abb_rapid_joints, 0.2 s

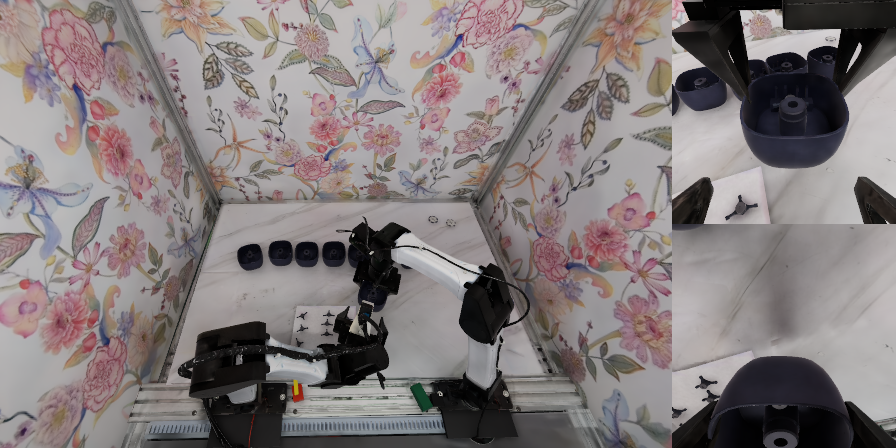R joints 42 112 98 -76 -1 61, 270 -51 125, -1 1 -100, -33 -94 -1, 84. L joints -82 91 35 15 -56 -35, 186 -13 115, 88 -30 -36, -33 -94 -2, 96. Camera -126 75 910, 64 -1 -77, -2 -100 0
T_ROB_R: MoveAbsJ [42.4,112.3,97.5,-75.5,-0.8,61.2], vmax, fine, tool0;
T_ROB_R: g_MoveTo 83.7;
T_ROB_L: MoveAbsJ [-81.9,91.1,35.4,14.5,-56.1,-34.8], vmax, fine, tool0;
T_ROB_L: g_MoveTo 96.3;

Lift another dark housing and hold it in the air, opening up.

T_ROB_R: MoveAbsJ [43.1,113.5,98.9,-75.5,1.2,62.5], vmax, fine, tool0;
T_ROB_R: g_MoveTo 73.6;
T_ROB_L: MoveAbsJ [-81.7,91.4,35.7,16.7,-55.6,-32.8], vmax, fine, tool0;
T_ROB_L: g_MoveTo 96.6;
